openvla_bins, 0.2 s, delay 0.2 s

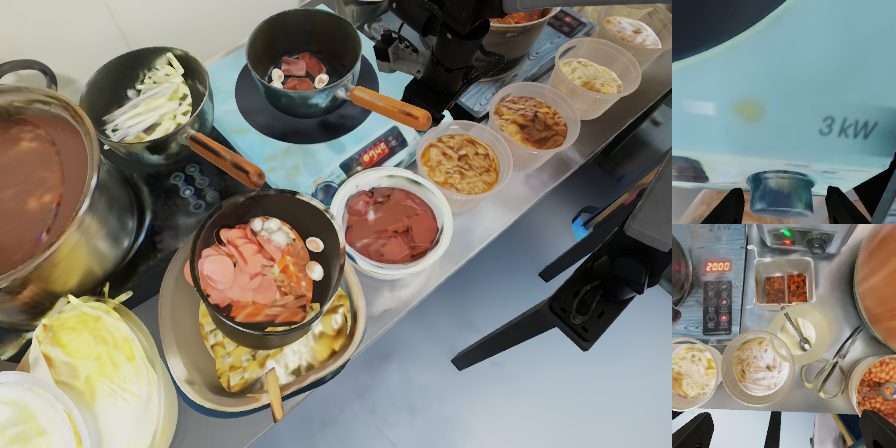R 614 -517 575, -31 10 94, 76 -58 31, 92. L 151 -182 667, -3 31 95, 63 -73 26, 53. Camera 591, 0 -45 -89

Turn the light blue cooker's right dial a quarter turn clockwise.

128 128 128 128 128 128 255 128 128 128 128 128 128 131
